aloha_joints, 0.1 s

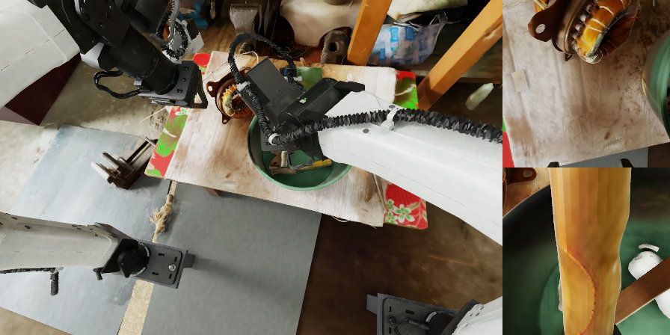R joints 53 112 87 -42 17 38, 316 25 421, 46 12 -88, 21 -98 -2, 21. L joints -14 89 82 -68 8 -10, 312 205 505, 22 -20 -95, -12 -98 18, 37. Camera 56 -1 877, 34 17 -92, 20 -97 -10
[-0.249, 1.551, 1.437, -1.190, 0.142, -0.173, 0.39, 0.924, 1.953, 1.519, -0.737, 0.305, 0.660, 0.22]

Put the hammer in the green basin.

[-0.249, 1.552, 1.437, -1.190, 0.142, -0.173, 0.39, 0.925, 1.988, 1.508, -0.717, 0.325, 0.662, 0.00]
